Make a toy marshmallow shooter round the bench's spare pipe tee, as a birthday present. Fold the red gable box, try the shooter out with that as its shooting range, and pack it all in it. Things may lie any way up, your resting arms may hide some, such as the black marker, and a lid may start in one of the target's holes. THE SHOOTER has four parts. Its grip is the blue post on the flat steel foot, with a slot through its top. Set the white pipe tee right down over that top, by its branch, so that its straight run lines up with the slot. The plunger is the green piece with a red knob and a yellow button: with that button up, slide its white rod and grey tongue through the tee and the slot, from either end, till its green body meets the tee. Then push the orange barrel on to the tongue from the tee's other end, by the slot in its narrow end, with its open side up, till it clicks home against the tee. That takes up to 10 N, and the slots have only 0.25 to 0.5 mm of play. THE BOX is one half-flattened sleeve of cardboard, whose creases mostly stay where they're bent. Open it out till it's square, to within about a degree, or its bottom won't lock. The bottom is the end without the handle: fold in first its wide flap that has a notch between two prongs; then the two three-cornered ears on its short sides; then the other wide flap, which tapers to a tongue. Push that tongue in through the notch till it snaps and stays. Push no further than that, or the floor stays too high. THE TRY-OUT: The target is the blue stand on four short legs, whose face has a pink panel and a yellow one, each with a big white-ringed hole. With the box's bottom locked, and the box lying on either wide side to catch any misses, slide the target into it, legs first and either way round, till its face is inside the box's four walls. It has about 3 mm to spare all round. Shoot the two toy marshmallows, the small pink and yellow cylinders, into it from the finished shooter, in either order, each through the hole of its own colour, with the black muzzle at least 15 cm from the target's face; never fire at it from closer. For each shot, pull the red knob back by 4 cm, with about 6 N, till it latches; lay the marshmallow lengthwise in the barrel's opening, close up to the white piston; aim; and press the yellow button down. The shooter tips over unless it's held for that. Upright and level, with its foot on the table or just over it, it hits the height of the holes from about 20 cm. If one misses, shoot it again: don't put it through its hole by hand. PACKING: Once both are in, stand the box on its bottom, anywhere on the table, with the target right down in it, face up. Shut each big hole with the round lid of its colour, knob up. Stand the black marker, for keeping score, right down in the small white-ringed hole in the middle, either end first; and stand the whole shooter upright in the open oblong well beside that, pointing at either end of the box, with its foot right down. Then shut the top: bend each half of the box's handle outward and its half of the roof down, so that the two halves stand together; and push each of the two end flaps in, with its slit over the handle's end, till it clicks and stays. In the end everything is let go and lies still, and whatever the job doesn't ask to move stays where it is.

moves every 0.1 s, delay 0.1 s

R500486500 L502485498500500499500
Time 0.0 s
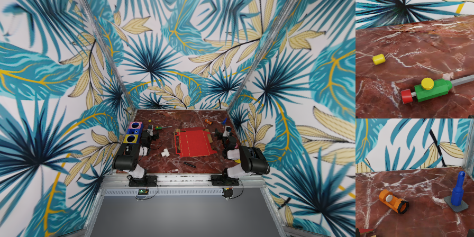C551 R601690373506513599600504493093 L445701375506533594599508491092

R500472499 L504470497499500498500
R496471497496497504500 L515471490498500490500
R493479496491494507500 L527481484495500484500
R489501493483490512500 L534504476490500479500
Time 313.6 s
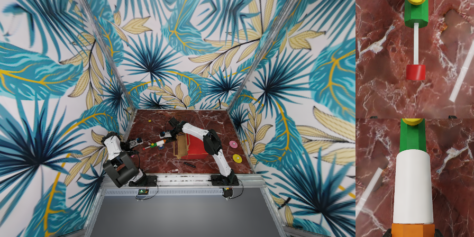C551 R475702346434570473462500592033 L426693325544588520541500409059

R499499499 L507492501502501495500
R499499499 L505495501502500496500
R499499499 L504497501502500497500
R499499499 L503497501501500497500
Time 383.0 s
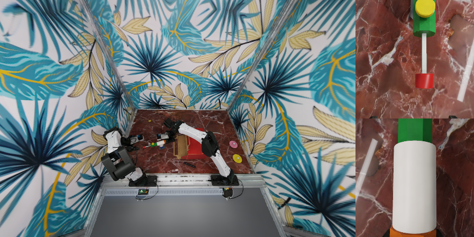C551 R476703345453587485469500595033 L426692333547586518531502405060

L510492495499502493500
L510493495499502493500
L509493496499502493500
L509493496499502493500
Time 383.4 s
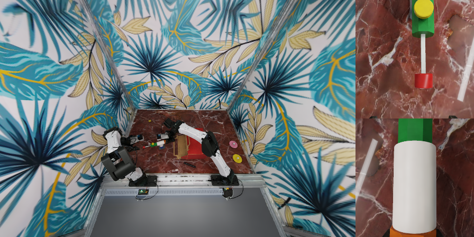C551 R476703345453587485469500595033 L426691332547586517530502405060

L509493496499502493500
L510492496499501493500
L510492496499501494500
L510492496499501494500
L510492496499501494500
L510492496499501494500
L510492496499501494500
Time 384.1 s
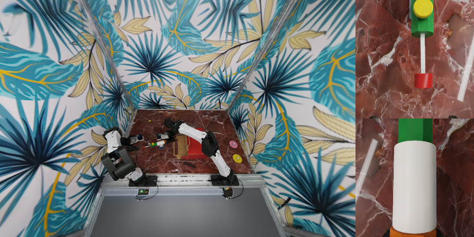C551 R476703345453587485469500595033 L426691332548586517530502405060

L509492497500501494500
L507494498500501495500
L505496498500501496500
L503498499
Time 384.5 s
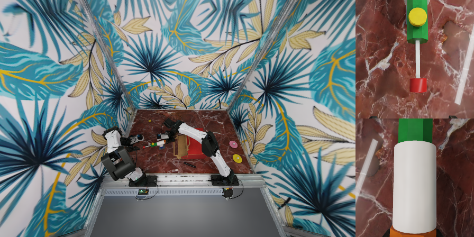C551 R476703345453587484469500595033 L428690331551585516530500405060

L502498500
L502499500
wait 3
L495500513499500501500
L488500527498499504500
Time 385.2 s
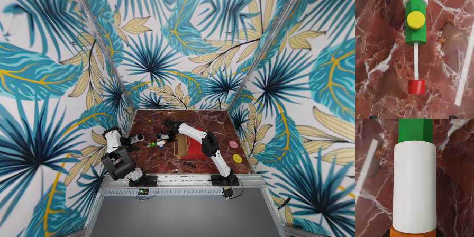C551 R476703345453587484469500595033 L428689332551584516529500404060

L482500536497499507500
L482503540497497510496
L481505540496496511500
L481507539496495512500
